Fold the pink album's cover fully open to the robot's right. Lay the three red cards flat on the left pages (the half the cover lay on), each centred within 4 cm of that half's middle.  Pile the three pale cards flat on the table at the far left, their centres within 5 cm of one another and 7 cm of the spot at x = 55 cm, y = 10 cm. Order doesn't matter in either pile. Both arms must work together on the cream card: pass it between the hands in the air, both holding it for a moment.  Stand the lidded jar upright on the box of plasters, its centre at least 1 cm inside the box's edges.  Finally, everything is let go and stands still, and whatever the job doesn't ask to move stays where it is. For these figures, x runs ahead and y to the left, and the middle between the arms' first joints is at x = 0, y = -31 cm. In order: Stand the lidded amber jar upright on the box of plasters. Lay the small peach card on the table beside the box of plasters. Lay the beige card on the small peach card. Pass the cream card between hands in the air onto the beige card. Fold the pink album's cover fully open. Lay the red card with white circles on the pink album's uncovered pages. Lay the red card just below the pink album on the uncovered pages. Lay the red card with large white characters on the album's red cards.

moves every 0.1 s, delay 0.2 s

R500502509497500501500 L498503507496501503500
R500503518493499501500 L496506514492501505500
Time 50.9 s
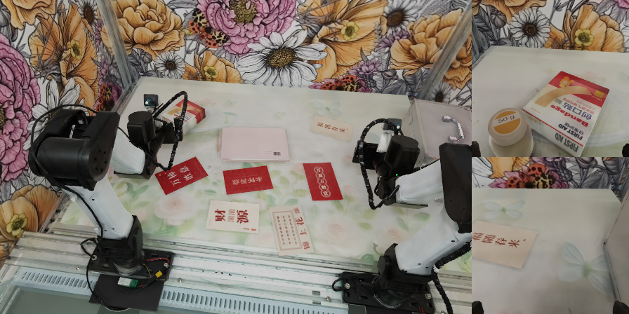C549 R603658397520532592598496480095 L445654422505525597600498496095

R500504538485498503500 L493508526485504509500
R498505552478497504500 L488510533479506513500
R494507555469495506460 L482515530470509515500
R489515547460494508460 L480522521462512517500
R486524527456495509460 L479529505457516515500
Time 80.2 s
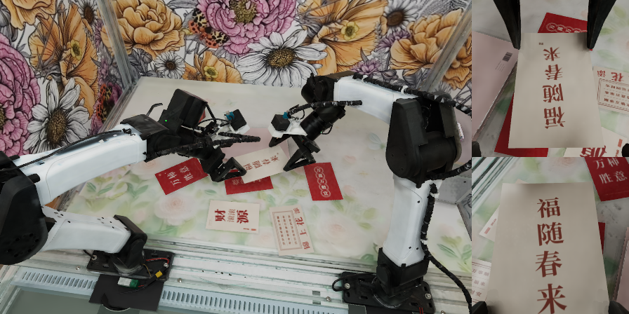C549 R530649379433570477467500594089 L501642368571565526534500406094

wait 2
L506504500
L510507501500499499500
L510508502
L508509504
L506508507501496500500
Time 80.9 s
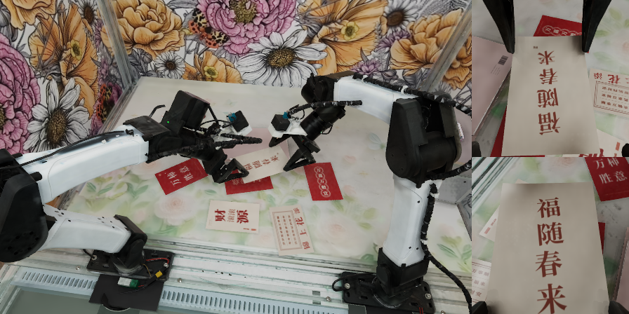C549 R530649379433570477467500594089 L503643367573564524532499405094

L505508507502496500500
L504509506502496501500
L503507507502496501500
L503507507502496501500
L502508506501496501500
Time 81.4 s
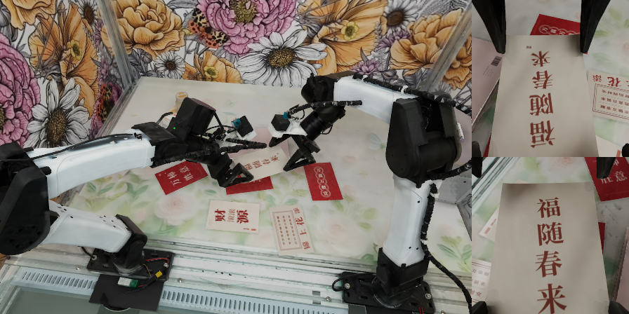C549 R530649379433570477467500594089 L506646367573564525533499406094

L500509506501497501500
L500506505501497501500
L499503505501497501500
L499502505501497501500
L499502505501497501500
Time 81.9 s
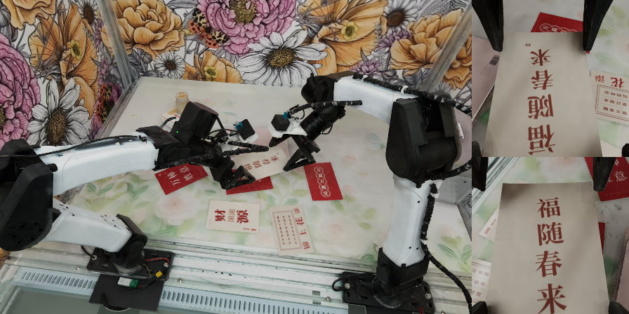C549 R530649379433570477467500594089 L507648368573563525534499406094

L499502505501498502500
L498503504501498502500
L498503504501498502500
L498502504501497502500
L498502504501497502500
L498502504501498502500
L498502504
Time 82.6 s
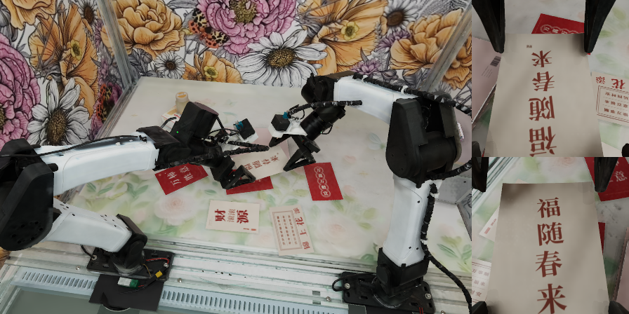C549 R530649379433570477467500594089 L507648368573563526534499406094

L498502504
L498502504
L498502504
L498501504
L499501503
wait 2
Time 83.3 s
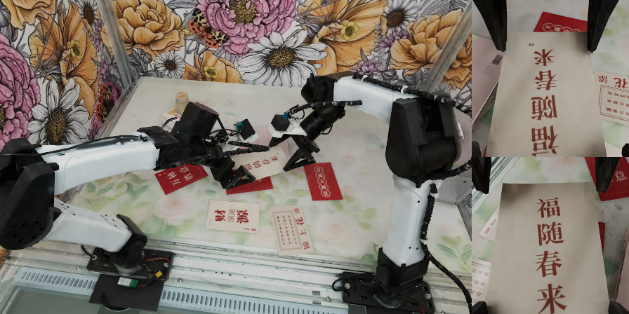C549 R530649379433570477467500594089 L507649368572564527535500406094

hold
hold
L499499503500499500500
L497499504500498500500
L498499503
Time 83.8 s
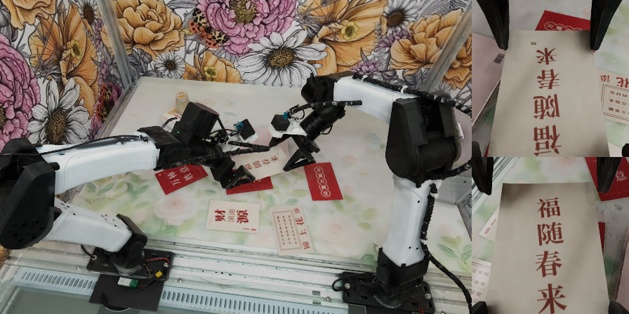C549 R530649379433570476467500594089 L507649369571564527536500407094

L498498502
L499498502
L499498502
L499498502
L499498502
L499498502
L499498502
L499498501
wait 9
L500498500
L500498500
L501498501
L501498500
L501498500
hold
hold
L500502500499500500500
L501505501499500501500
L501508501498500502500
L501508500
L501511501497500503500
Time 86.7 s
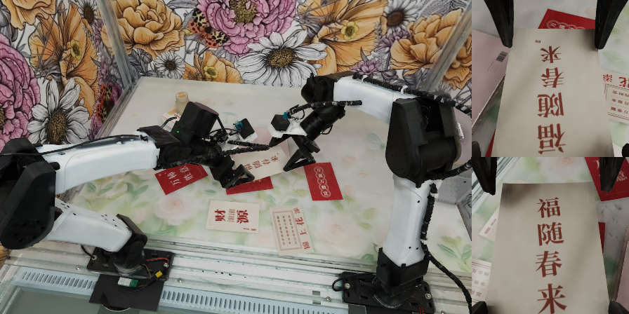C549 R530649379433570476467500594089 L506649369571565528537500407094

L501513500497500503500
L501514500497500503500
L500512500497500503500
L500509500
L500508500
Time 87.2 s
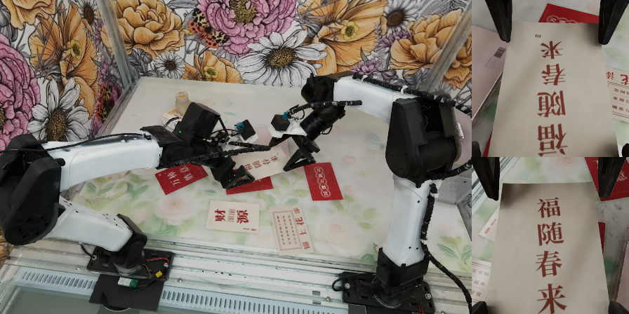C549 R530649379433570476467500594089 L506651369570566527537499407094

L500507500
L500507500
L500507500
L500506500
L501506500
L500507500
L500507500
L500507499
L500507499
L500507500
L500507500
L500507499
L500507499
L500507499
L500507500
L500507500
L500506500
L500505499
L500505499
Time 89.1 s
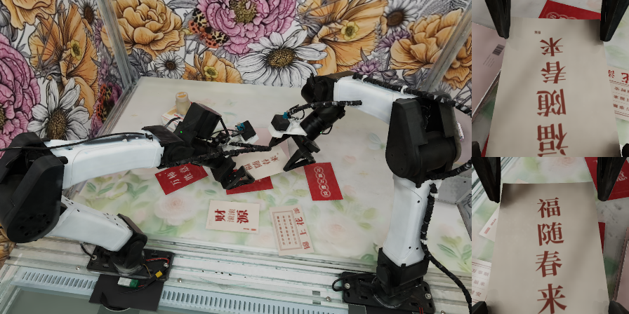C549 R530649379433570477467500594089 L506652370569567526537498407094

L500505499
L500505499
L500505499
L500507499
L500507500
L500507500
L500505499
L500505499
R500498499 L499505499
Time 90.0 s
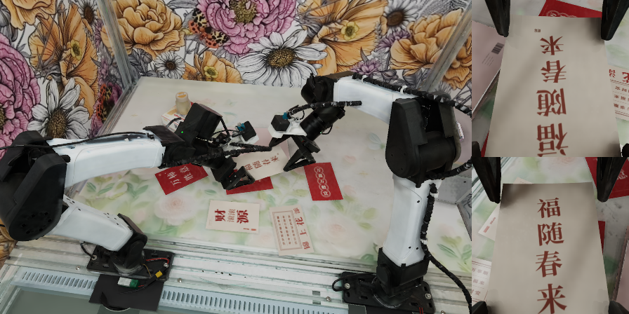C549 R530650379433571477467500594089 L507653370569568526537498407094

L499505499
L499505499
R499498499 L499505499
R499499499 L499505499
R499498499 L500504499
L499504499
L499504499
R499498499 L499504499
L499504499
R499498499 L499504499
R499498499 L499504499
L499503499
L499503499
L499503498
L499503498
L499503499
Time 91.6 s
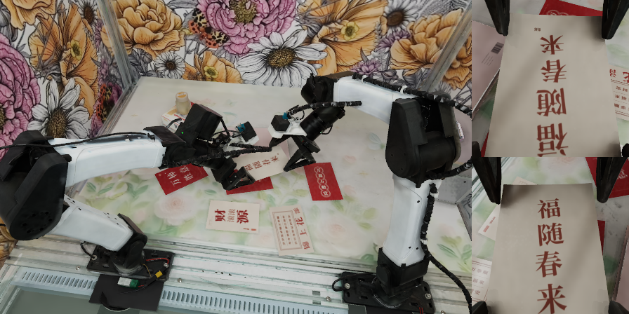C549 R530650379433571477467500594089 L507653370569568526537498407094

L499502499
L499502498
L499502499
L499502499
L499502498
L499502498499501501489
L499502499499501501489
L499502499499500501494
L499503498
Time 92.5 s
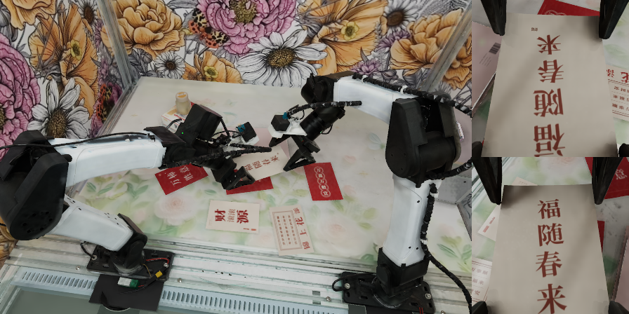C549 R530650379433571477467500594089 L507653370569567525537497407085

L499502498
L499502498
L499502499
L499502499
L499502499
L499502498
L499502498
L499502498
L498502499
L498502499
L499502499
L499502498
L499502499
L498502499
L498502499
L499502498
L499502498
L499502498
L498502499
L498502499
L498502499
L499502498
L499502498
L499501499500500501511
L498501499500500501511
L499495499500501501506
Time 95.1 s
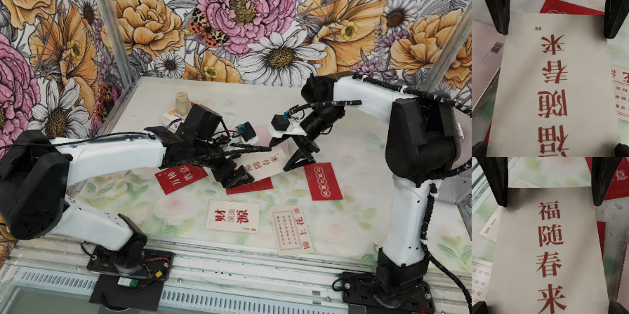C549 R530650378433570476467501594089 L507653370569568526537497407089

L499488499
L499481498
R502501501 L500475498
R503503501 L500474498
R504504502502500497500 L501473499
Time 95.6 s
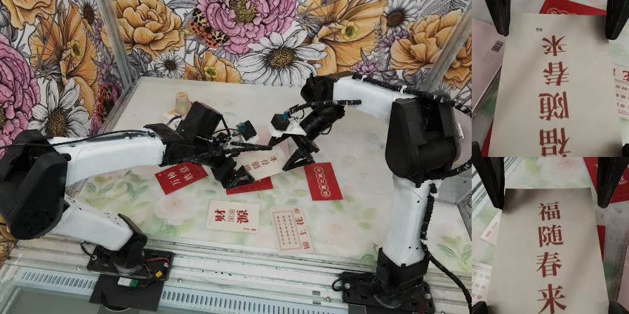C549 R529649378431568476467501594089 L506652370567570524537497407094

R506506502502500496500 L501477500502500498500
R507507503503500495500 L502479500503500497500
R507508503503500495500 L502481501503500496500
R508508503503500494500 L503481502503500496500
R508509503503499494500 L503480502503500496500
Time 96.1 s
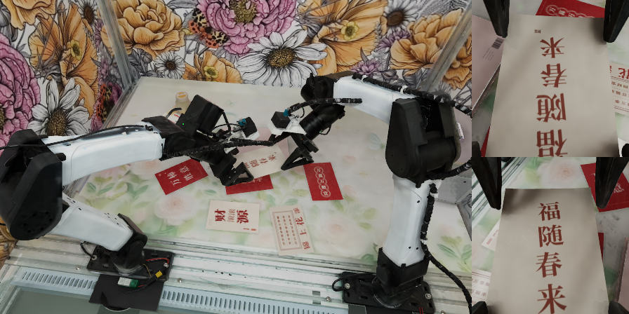C549 R528648378429566475468501595089 L505650369566572523537496407094

R508509503503499494500 L504480502503501495500
R508509503503499494500 L504480503504501495500
R508509503503499494500 L505480502504501495500
R508509503503499494500 L505480502504501495500
R508509503503500494500 L505480502504501495500
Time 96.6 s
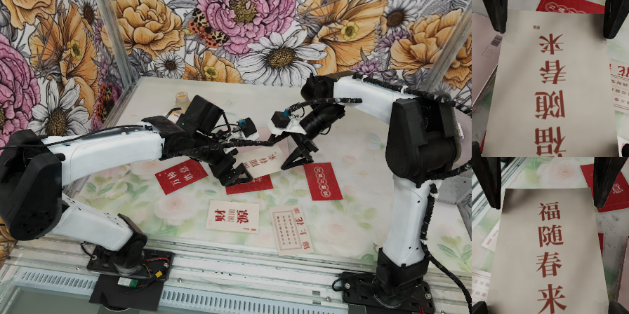C549 R528647378429566475468501595089 L505650369565572523537496407094

R507508502503499494500 L505480502504501495500
R506507502502499495500 L505480502504501495500
R505506502502499496500 L505480502504501495500
R505506502502500497500 L504481502504501495500
R504505501502500497500 L504487501502501496500
R504505501501500497500 L503494500
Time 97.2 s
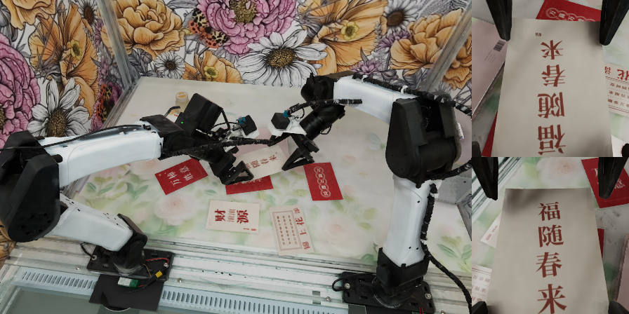C549 R529648378431568476467500595089 L506647369567570525537497407094

R504505501501500497500 L502498499
R504505501501500497500 L503498499
R504505501501500497500 L502498499
R504505501501500497500 L503498499
R503505501501500497500 L503498499
R502504500 L502498499
R502503500 L502498499
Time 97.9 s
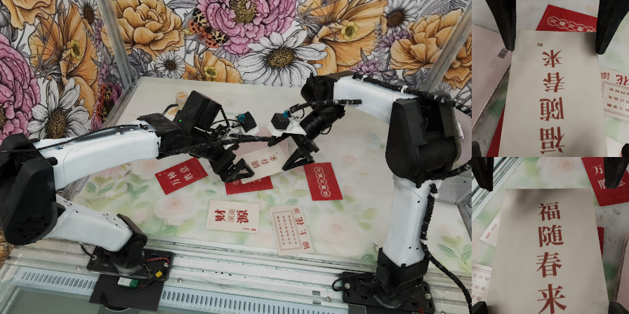C549 R529649378432569476467500595089 L506646370568569525537498407094

R501503500 L503498499
R501502500 L503498499
R501502500 L502498500
R501502499 L502502499501501496500
R501502499 L503505499503501494500
R501502499 L502508499504502493500
L502510499503502493500
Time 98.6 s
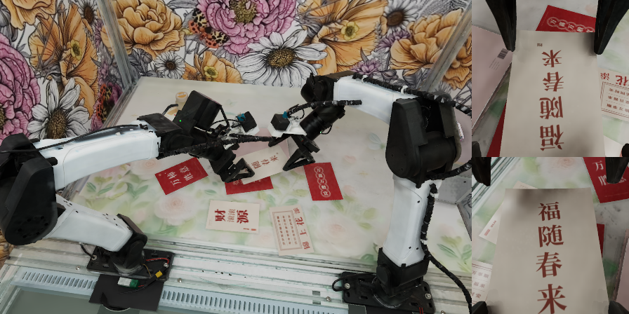C549 R529649379432570477467500595089 L506646370569568526537498407094

L502508500504502492500
L502507500505502492500
L501505499505502492500
L502501500504501493500
L503499501503501495500
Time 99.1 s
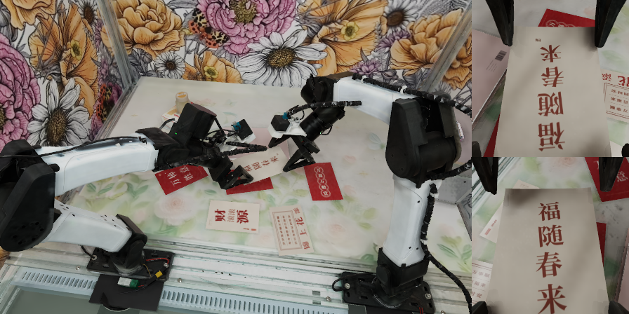C549 R529650378433570476467501595089 L505650369573563528536500407094

L503499501502501496500
hold
L501503499
L500504498
L499505498
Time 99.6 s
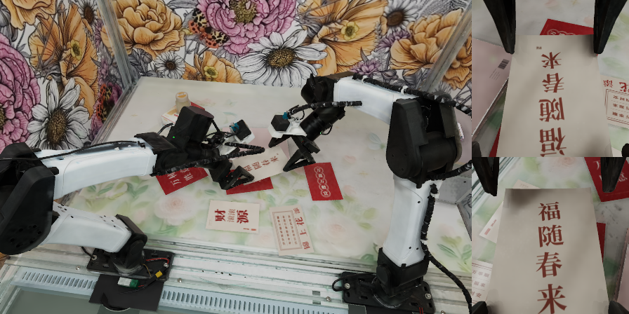C549 R529649378433570477467500595089 L506649370575559530536502407094

L499504499
L500502499
hold
L500502499
L500502499
L500502499
L500502499
L500502499
L499503499
L499502499
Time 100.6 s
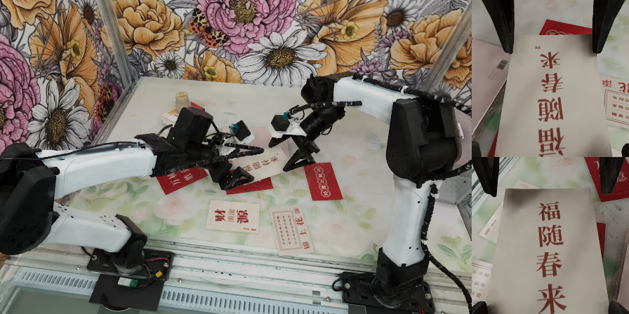C549 R529649378433570477467500595089 L506649369576558529535501406094

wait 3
L500504500499500501500
L500507501498500502500
L500510501497500502500
L500511501497500503500
L501513501496500503500
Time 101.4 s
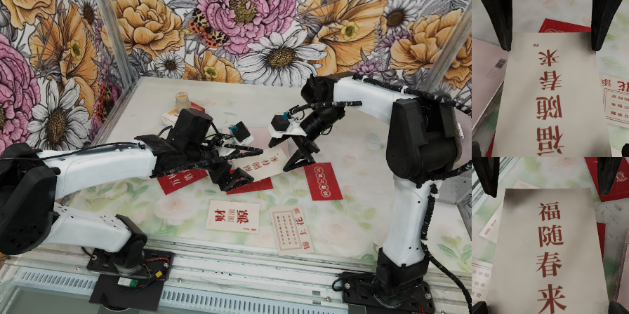C549 R529649378433570477467500595089 L506650369576559528535500406094

L501513500496500503500
L501514500496500504500
L500511500497500503500
L500508500498500502500
L500506500
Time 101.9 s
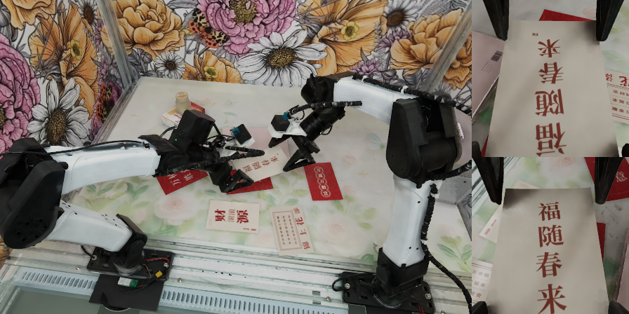C549 R529649378433570477467500595089 L506654369574562526535498406094

L500506500
L500506500
L500506500
L500506500
L500505500
L500503500
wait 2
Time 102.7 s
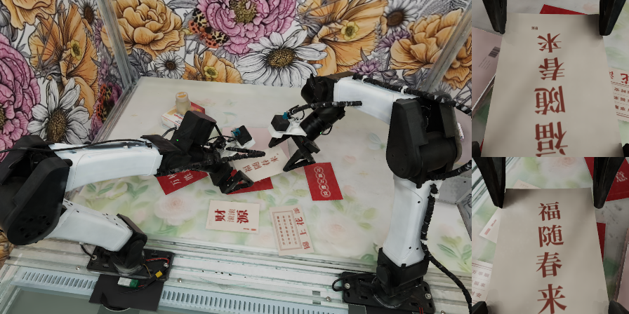C549 R529649378433570477467500595089 L506655369574563526535498406094

hold
L500501500499500501489
L500501500499500501489
L500501500500499501494
L499501500500499501494
L499501500500499501494
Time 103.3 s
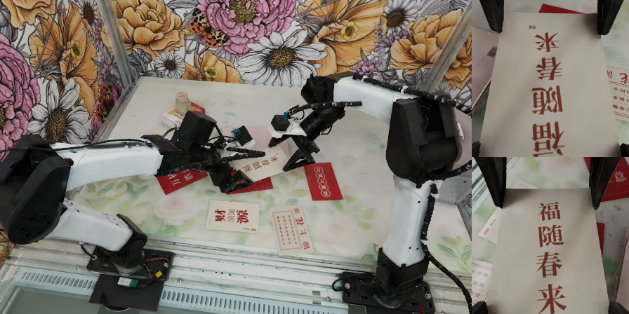C549 R529650378433570477467500595089 L506655369574563525535497406089

L499501501500499501505
R500500499500500500514
R500500499500500500507
R507495503500500500505
R513489507
R523482508497502496500 L491500498
R531478508493505493500 L482500496
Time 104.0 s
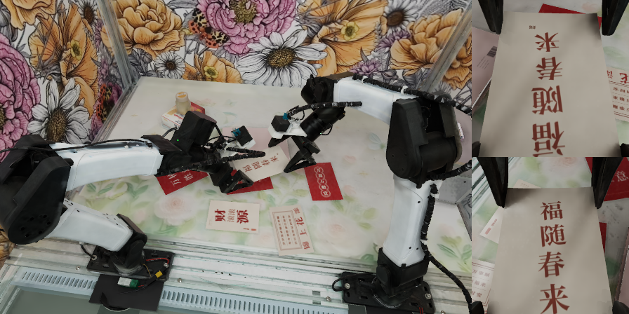C549 R531649378433570476467500594095 L506655369574563525534497406089

R525489497485511486500 L470494506500497501500
R516503484477516480500 L463486516500495501500
R507515476473522475500 L464478534500493501500
R501516475474525472500 L469471545500492501500
R500516475477528471500 L472467554501492500500
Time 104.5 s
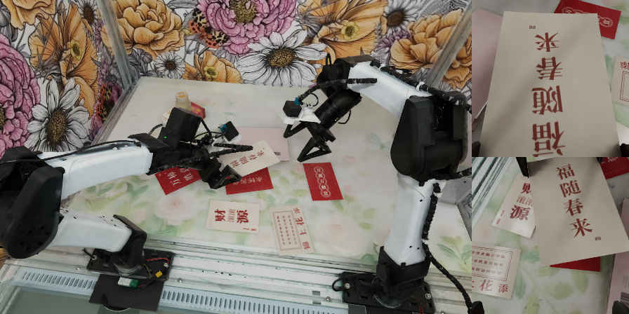C549 R539643379440576476482516597095 L494654376569564533544498410089

R501513477480531470500 L471471555500492501500
R502511479484533470500 L467477553498492501500
R502511482488535471500 L464479552498492501500
R501513484491537471500 L460481550498492501500
R501514487494538472500 L458483549499492500500
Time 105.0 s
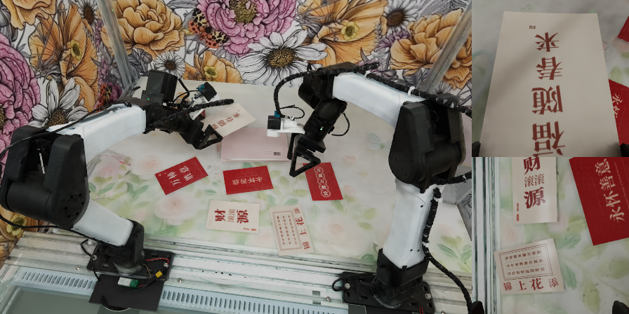C549 R537648367461587470522540589095 L480642402561565546560500420089

R500514491497539473500 L455487546499492500500
R500515493500540474500 L452489545499492500500
R500515494503541475500 L449493542498492500500
R500515495506542477500 L447495541499492499500
R501515497508542479500 L444501536499492499500
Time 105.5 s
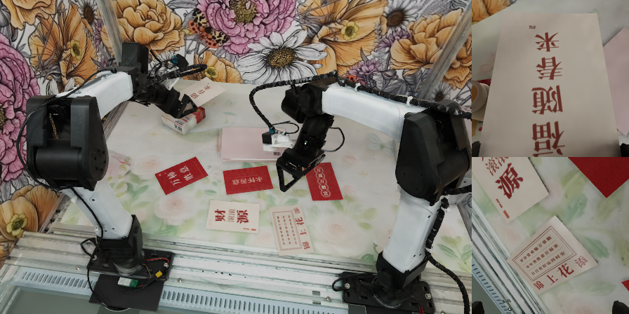C549 R537653358482595474568531566095 L459638425550566555573501432089

R501516499510542481500 L443505534499493499500
R500518502512540484500 L442512530499493499500
R499519504513537486500 L442516529499494499500
R499524507512529490500 L444526524500494499500
R498528510512522494500 L446532522500495499500
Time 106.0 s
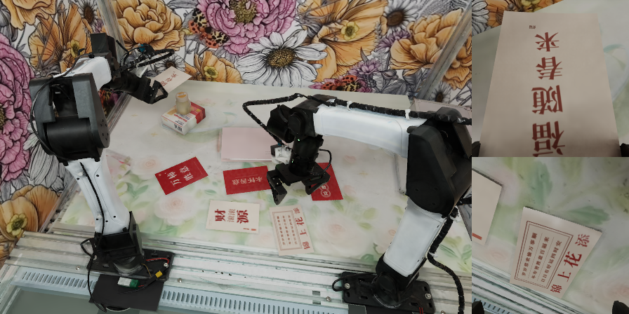C549 R537660351499599484595506531095 L432643440540568562583501445089

R498526512510515497500 L458544516501497499500
R496521513509509500500 L468550515503499499500
R493511514508505501500 L485551509504501499500
R494506513506503501500 L497553502504502499500
R495503511505502500500 L503545499504503499500
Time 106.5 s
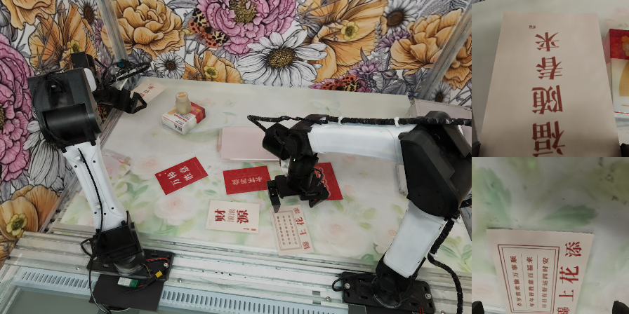C549 R538669350502599489599499514095 L414663446535570563588499452089

R496503509505501500500 L504536499505503499500
R497503509504501500500 L503523502506502500500
R497503508504501499500 L503516501505502499500
R498502508504501499500 L502508502504502499500
R498502508504501499500 L502504502503502499500
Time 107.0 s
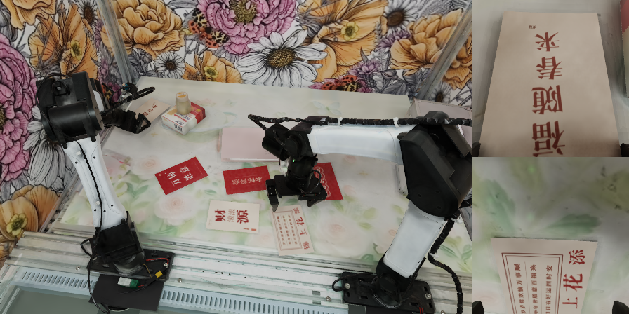C549 R537669351501600491599500513095 L415678443535569563588500452089

R498502508504501499500 L503503501502502498500
R498502507504501499500 L503504499501502498500
R498502507504501499500 L504504498500502497500
R497502507504501499500 L504505497500502497500
R497502507504500499500 L504505497500502497500
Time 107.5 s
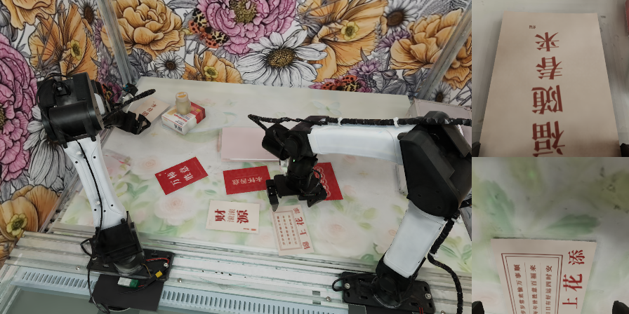C549 R537669351501600491599500512095 L414678445534568565588502452089

R498502507503500499500 L504505497499502497500
R498502508503500500500 L504505497499502497500
R498502508503500500500 L504505497499502497500
R498502508503501499500 L504505497499502497500
R497502507503500499500 L504505497499502497500
R497502507503500500500 L504505497499502497500
R498502508503501500500 L503504497
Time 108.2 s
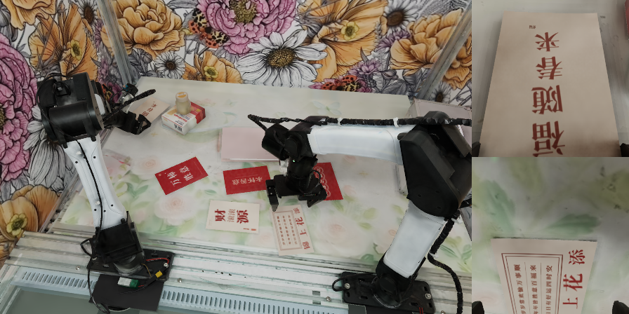C549 R537669351501600491599500512095 L415678445535567565587502451089

R498502508503501499500 L502503498
R498502508504501499500 L500501498
R497502507503500500500
R498502508503500500500
R498502508503500499500 L500501498
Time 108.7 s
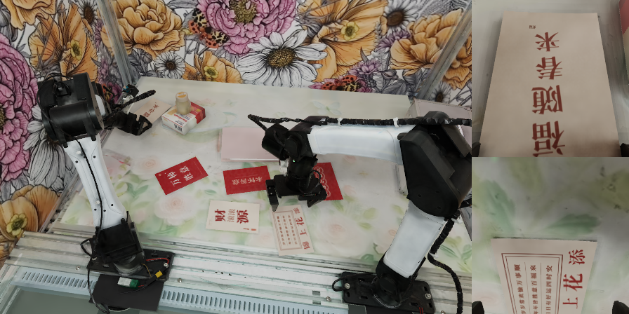C549 R537669351501600491599500512095 L416679444537567565587501450089

R498502507503501499500 L500501498
R498502507503501499500 L500501498
R498502508503501500500
R498502508503500500500
R498502508503500500500 L500502499
R497502507503500499500
R497502507503500500500
R498502507503501500500
R497508508504501500500 L501503500
R495513509504501500500 L500504500
R495518509505502501500 L500506500
R494522509505502501500 L500507500
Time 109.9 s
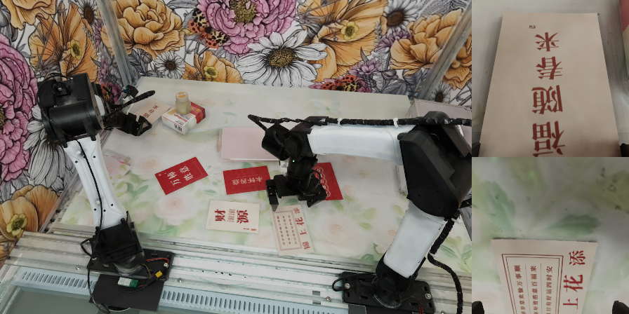C549 R537670351501600492599500512095 L415680444537567564587500450089

R494522509505502501500 L500504501501500501514
R493519509505502501500 L500502501502500501506
R493514510504502500500 L499491504502500501505
R494510509504501500500 L498482505
R495508508503501499500 L497463507
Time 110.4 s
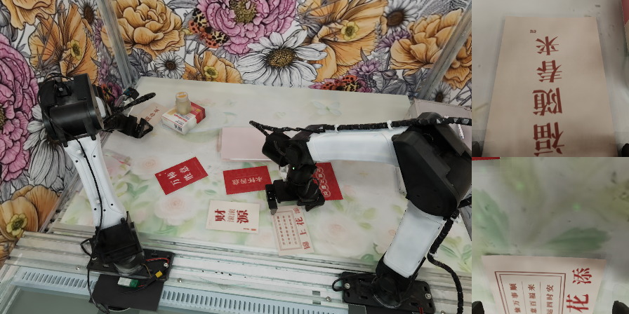C549 R537675351499600494599502511095 L416682443537568563587499450094

R496506507503501499500 L497445509
R497506506 L508426507503501502500
R497506506 L521413502503502502500
R497506507 L541415493503503502500
R497506507 L555425487501504503500
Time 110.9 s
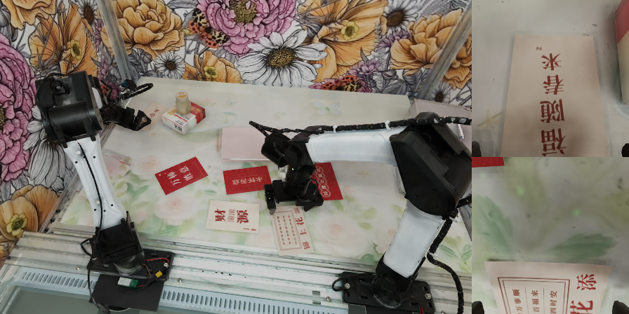C549 R536675352499600494599502510095 L416669445538568562586498450094

R498506506 L563441479499504503500
R498504506 L561453473497503503500
R498504505 L557461467497501503500
R498504505 L555465463497501503500
R499504505 L554468458498501503500
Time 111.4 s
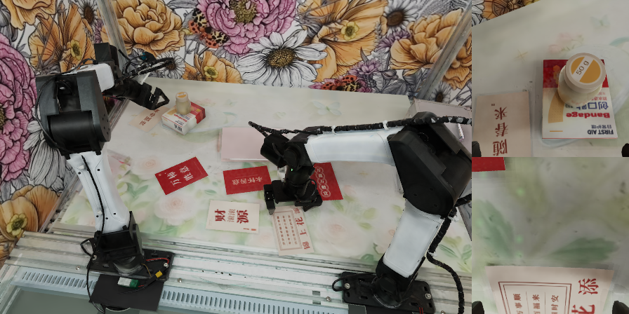C549 R536676352499600495599502510095 L442647438544568558580500440094

R499504505 L553469456499501503500
R499504505 L550472452500500503500
R499504505 L547474450501500503500
R499504505 L543477447501500503500
R499503504 L539480445502500502500
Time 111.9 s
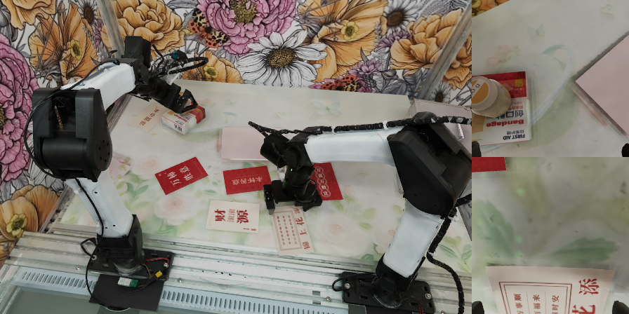C549 R536676352499600495599502510095 L467638420549571551573499432094

R499501503 L535484442502500502500
R498500502 L531487439503500501500
R499499502 L526489438503501501500
R499499501 L522491437504500500500
L515495437504500499500
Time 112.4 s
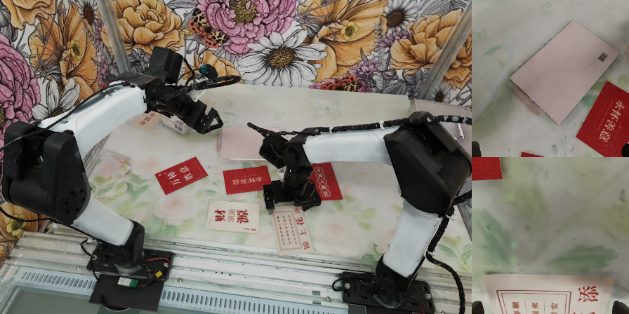C549 R536677353500600496600500510095 L485634394553571546565500424094

L511499437504500498500
L503501444504499497500
L500502450504499497500
L495503462504497496500
L494503470503497496500
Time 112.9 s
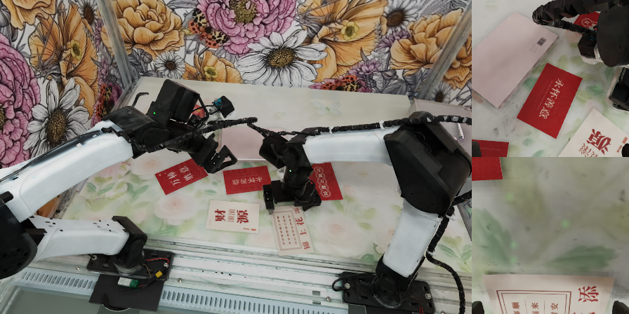C549 R536677353500600496600500510095 L493635368560569540556500417094

L493502481503495497500
L494500488503495497500
L495497496503495497500
L494496502503494498500
L495493505504495498500
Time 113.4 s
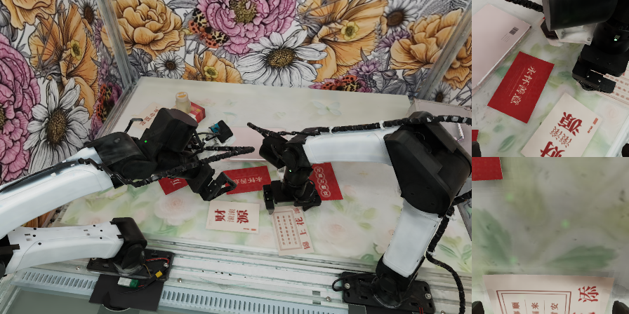C549 R536677353500600496600500510095 L493639354563568537552498415094

L496493505504495498500
L497493504504496498500
L497493504504496498500
L497493504504496498500
L497493504504496498500
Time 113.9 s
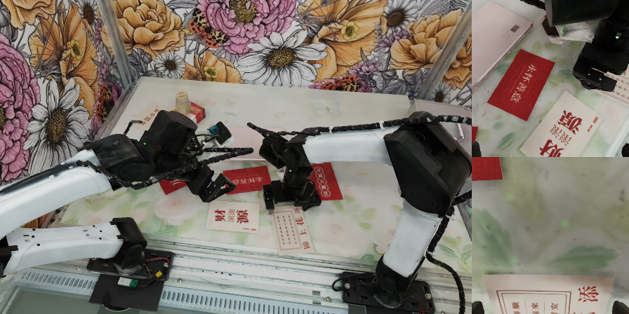C549 R536677353500600496600500510095 L492639354563568538553498416094

L497493504504496498500
L497493504504496498500
L497493504504496498500
L497493504504496498500
L497493504504496498500
L497493504504496498500
L497493504504496498500
L497493504504496498500
L497493504504496498500
L496493504503496498500
L497493504503496498500
L497493504503497498500
L497493504504497497500
L497492504504497497500
L497492504504497498500
L498491505504497497500
L498492505504496497500
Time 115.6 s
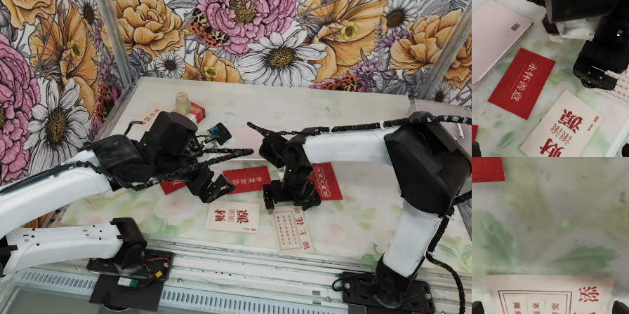C549 R535677353500600497600500510095 L492639354562568539554499416094

R499500500 L498492505504497497500
R499500499500499500500 L498492505504497498500
L498492505504497498500
L498492505504496497500
L498492505504497497500
L498492505504497498500
L498492505504497498500
L498492505504496497500
L498492505504496497500
L498491505504497498500
L498491504504497497500
L498491504504497497500
L498492505504497498500
L498492505504497498500
L498492505504497498500
L498492505504496497500
L498492504504497497500
L498492505504497498500
L498491505504497498500
L498491505504497497500
L498492505504496497500
L498492504504497497500
L498491505504497498500
L498492505504497498500
L498491505504497497500
L498491505504497497500
L498492505504497497500
R501503499 L498491504504497497500
R501506498498500499500 L498492504504497498500
R502508498497500498500 L498492504504497498500
R503511497497500497500 L498492504504497497500
R503511497497500497500 L498491505504496497500
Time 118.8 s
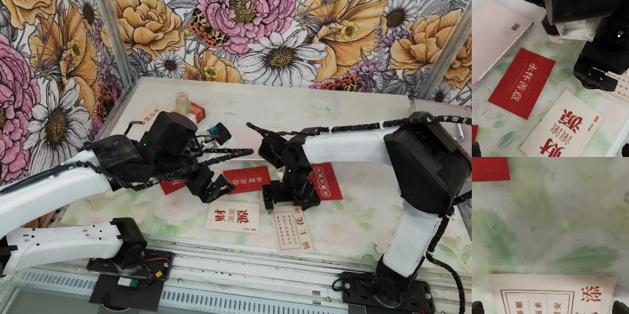C549 R535677353500600496599500511095 L492639354562568539554499416094

R503510497497500498500 L498491505504497498500
R503510497497500498500 L498491504504497498500
R503510496497500498500 L498491504504497497500
R500500500500500500500 L498491504504497497500
L498492505504497498500
